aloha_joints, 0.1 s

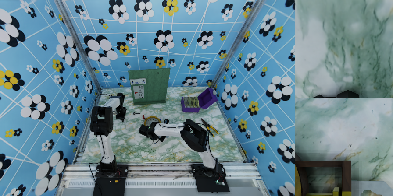R joints 63 122 83 -60 35 106, 248 -34 25, 45 -38 -81, -65 -76 0, 15. L joints -2 117 83 -54 0 -92, 381 284 21, 1 0 -100, 100 -1 1, 33. Camera -129 66 893, 64 1 -77, 0 -100 -2
[-0.042, 2.040, 1.446, -0.946, 0.005, -1.612, 0.35, 1.099, 2.132, 1.447, -1.048, 0.616, 1.845, 0.16]

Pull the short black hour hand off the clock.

[-0.043, 2.038, 1.456, -0.959, 0.007, -1.605, 0.36, 1.099, 2.132, 1.447, -1.048, 0.616, 1.846, 0.00]
